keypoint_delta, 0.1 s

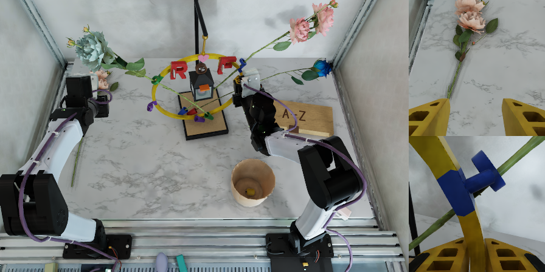R 126 727 636, -20 2 98, 97 -12 21, 10. L -351 773 569, -18 68 71, 98 11 15, 41. Camera 950, 1 87 50, 100 -1 0

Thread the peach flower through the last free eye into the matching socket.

R500499500514497502494499497 L450513543531553422521552446
